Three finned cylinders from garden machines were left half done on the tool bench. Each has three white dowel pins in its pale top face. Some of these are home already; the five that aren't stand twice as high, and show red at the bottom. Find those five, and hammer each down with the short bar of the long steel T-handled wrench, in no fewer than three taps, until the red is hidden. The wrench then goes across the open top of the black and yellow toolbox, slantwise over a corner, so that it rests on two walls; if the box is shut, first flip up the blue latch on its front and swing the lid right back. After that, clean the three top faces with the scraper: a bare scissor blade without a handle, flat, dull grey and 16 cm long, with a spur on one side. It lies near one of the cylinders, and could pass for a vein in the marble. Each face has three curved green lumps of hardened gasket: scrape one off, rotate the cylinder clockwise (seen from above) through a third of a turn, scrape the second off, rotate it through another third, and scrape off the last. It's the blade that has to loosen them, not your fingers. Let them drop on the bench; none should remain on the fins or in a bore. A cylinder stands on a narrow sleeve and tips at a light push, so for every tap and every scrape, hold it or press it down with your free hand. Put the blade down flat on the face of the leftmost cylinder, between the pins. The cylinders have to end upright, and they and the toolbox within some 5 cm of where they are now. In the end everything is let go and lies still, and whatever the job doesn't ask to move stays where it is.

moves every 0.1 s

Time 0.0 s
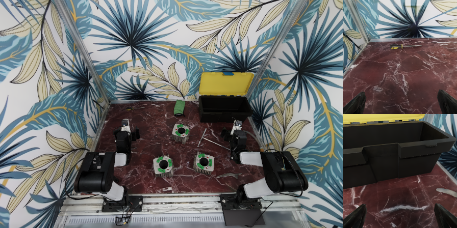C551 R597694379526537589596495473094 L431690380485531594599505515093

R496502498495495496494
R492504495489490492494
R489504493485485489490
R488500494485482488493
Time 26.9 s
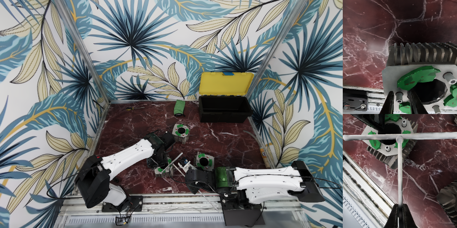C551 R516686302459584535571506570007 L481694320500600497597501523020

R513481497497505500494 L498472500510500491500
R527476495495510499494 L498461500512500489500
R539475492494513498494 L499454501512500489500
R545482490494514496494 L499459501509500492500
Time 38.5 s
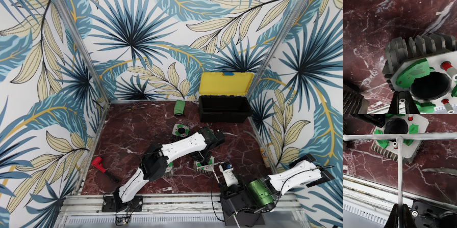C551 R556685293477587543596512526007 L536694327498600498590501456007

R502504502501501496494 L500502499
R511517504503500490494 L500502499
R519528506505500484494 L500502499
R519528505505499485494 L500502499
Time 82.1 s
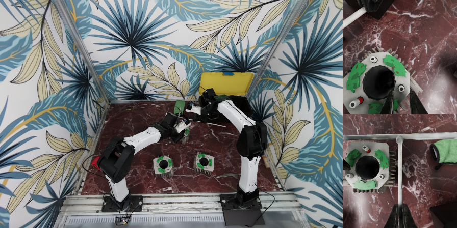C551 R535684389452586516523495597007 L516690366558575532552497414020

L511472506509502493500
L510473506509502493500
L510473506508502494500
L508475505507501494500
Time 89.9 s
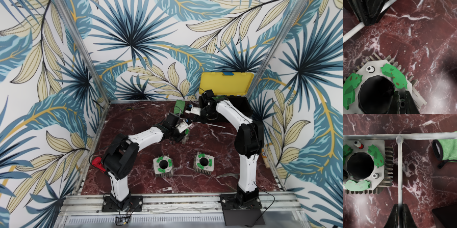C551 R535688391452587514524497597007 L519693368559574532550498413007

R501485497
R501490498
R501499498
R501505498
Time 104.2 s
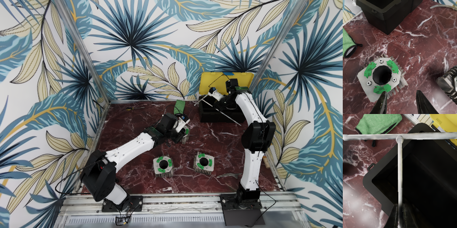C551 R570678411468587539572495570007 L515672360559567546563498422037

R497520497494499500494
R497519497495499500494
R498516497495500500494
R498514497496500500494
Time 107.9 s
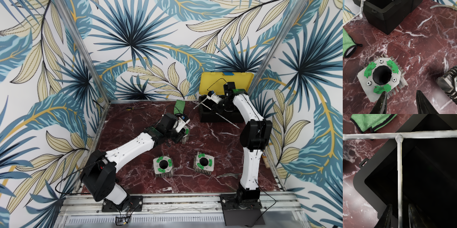C551 R570685411468589533572500570023 L515672360559567546563498422037

R503456494510499500500
R504439491514499500500
R506445480514496498500
R506455472513492496500
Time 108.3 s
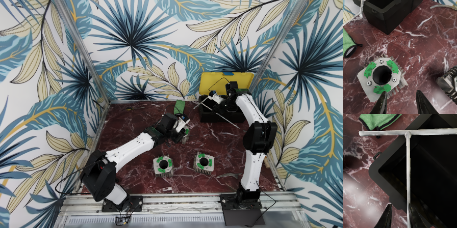C551 R570680404468589533571499570023 L515672360559567546563498422037

R507472465510490494500
R508485468509489494500
R509491470509488494500
R510490472510488494500
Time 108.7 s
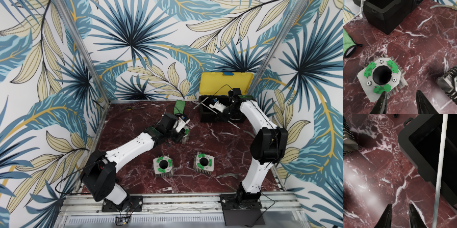C551 R572682388469591526564500577023 L515672360559567546563498422037

R508482487512491495500
R508482488512490495506
R508485485511490495506
R510492474509489495500
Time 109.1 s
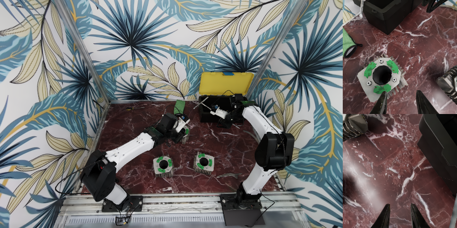C551 R573685378469592522557499582029 L515672360559567546563498422037

R508488484509491496500
R508488485510491496500
R508491482510490496500
R509497471508488496500
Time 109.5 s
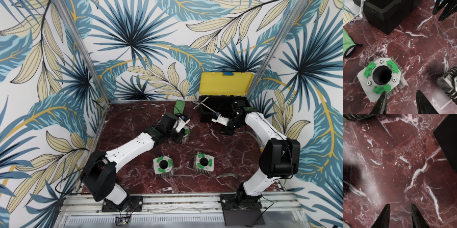C551 R575688368470593519550499587029 L515672360559567546563498422037

R507491484509491497500
R507491485509490497500
R507495482508489498500
R508500472507488498500
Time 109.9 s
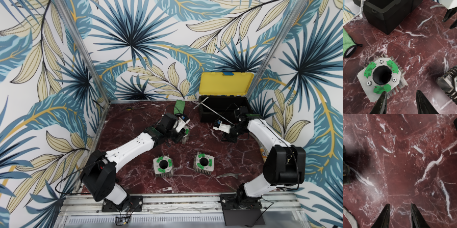C551 R577692358470594516543499590029 L515672360559567546563498422037

R506494483507490499500
R504494483508490499506
R504497481508489500506
R505503470506488500500
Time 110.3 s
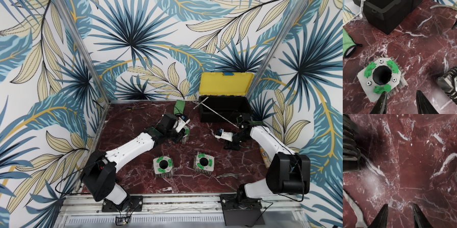C551 R579696348470595512536500593034 L515672360559567546563498422037

R503497483507490500500
R503497484507489501500
R503501480507489502500
R505506471506488502500
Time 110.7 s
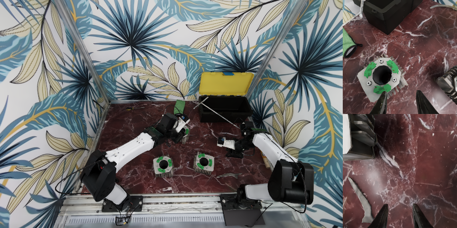C551 R581700338469595508528501596034 L515672360559567546563498422037

R502500482507490501500
R502500484507489502500
R502503480506488502500
R504507473505488502505
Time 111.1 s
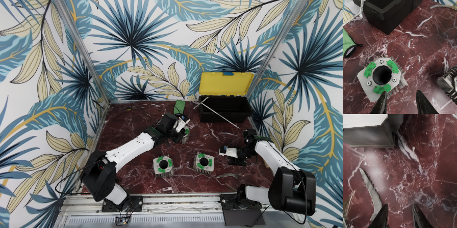C551 R583704328467594505521502598035 L515672360559567546563498422037

R502502481506489502505
R502500486506490502500
R501501489506491502500
R501502488505492502500
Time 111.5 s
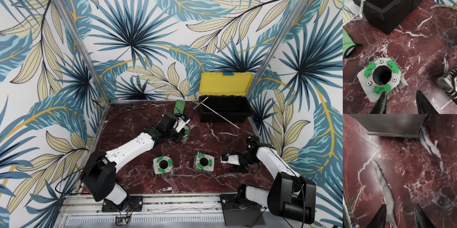C551 R584708321465594502514503599038 L515672360559567546563498422037

R501500491505493502500
R501498495506493502500
R500497496505494502500
R500497497505494502500
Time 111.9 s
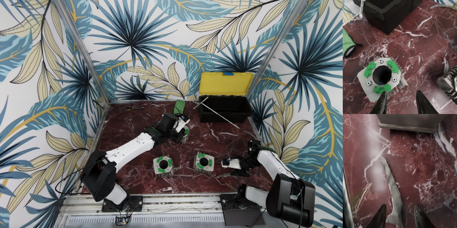C551 R584710317464593501511503599038 L515672360559567546563498422037

R500497497505495501500
R500497497505496501500
R500497497505496501500
R500495500504497501500
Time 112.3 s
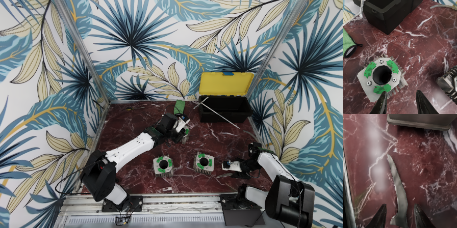C551 R584712314463593501508502600038 L515672360559567546563498422037

R500494503504497501500
R500493504504497501500
R500493504504498501500
R500493504504498501500
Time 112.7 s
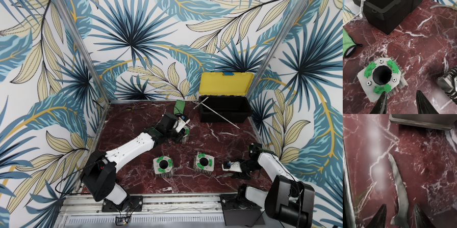C551 R584712314463593501507502600038 L515672360559567546563498422037

R499493504504498501500
R499494505503499500500
R500495505
R501496505
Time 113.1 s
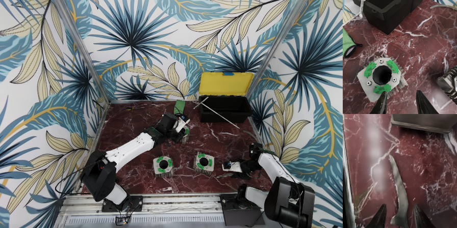C551 R584711314462593502506500600038 L515672360559567546563498422037

R501496504
R501497503
R501499502
hold
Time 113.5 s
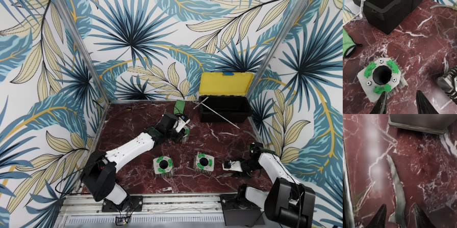C551 R584710315463593503506499600039 L515672360559567546563498422037

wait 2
R499503499
R498505497
R498508496
R497509495
R497511495
R498512496
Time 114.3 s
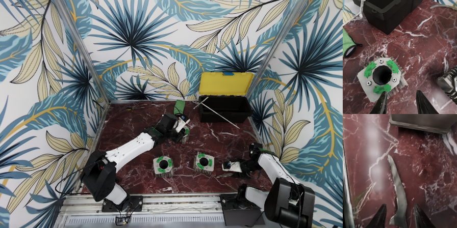C551 R584711315463593503506499600039 L515672360559567546563498422037

R499512497
R499513497
R499514498
R499514498
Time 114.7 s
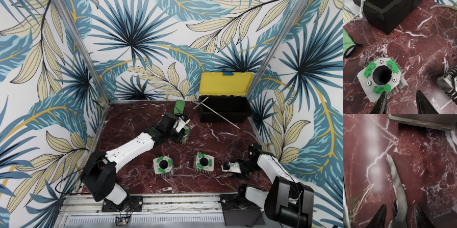C551 R584714315463593504506498600039 L515672360559567546563498422037

R499514498
R498514497
R498514497
R498514497
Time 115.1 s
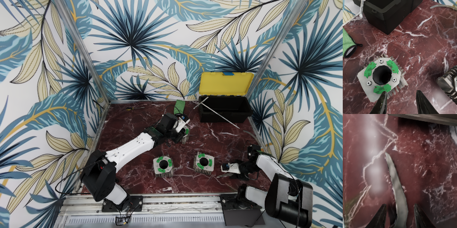C551 R584716315463593504506498600039 L515672360559567546563498422037

R498514497
R498513497
R498514497
R498514497
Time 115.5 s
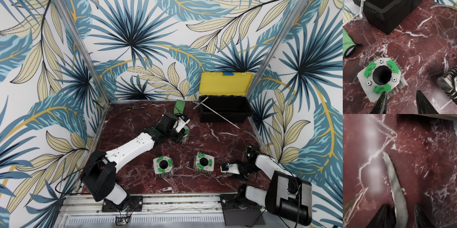C551 R584718315463593504506498600039 L515672360559567546563498422037

R499515496
R500500500500500500500
R500500500
hold
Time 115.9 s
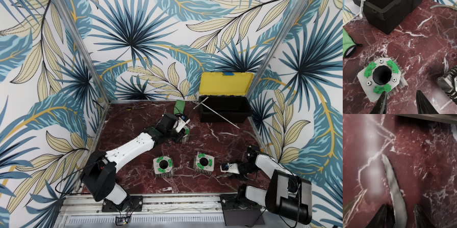C551 R583718315461592504506498600039 L515672360559567546563498422037

hold
R501502500
R501504500
R501504500500500499472
R501503500500500499472
R501503500500500499485
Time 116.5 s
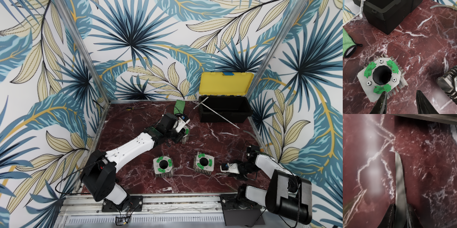C551 R583718315461592504506498600018 L515672360559567546563498422037

R501503499500500499493
R501504499500500499494
R501504499500500500494
R501503499500500500504
R501503499
R501503499
R501503499
R501503499
R501503499
R501503499
R500503499
R500488499
R501473499
R501472499
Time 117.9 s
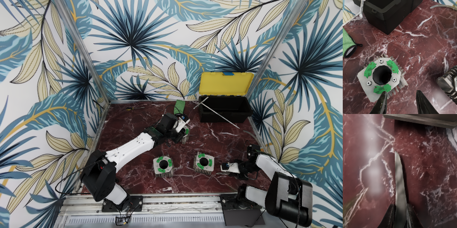C551 R584715317462592506506496600018 L515672360559567546563498422037

R502468501497506498500
R501469497492512497500
R502475499490519495500
R504483501490523493500
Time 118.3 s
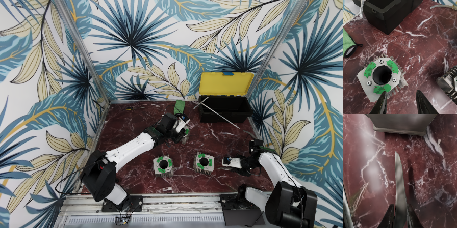C551 R585707319466594508516497599018 L515672360559567546563498422037

R505492501489527493500
R507494503490529492500
R509494507493530492500
R509493510495531491500
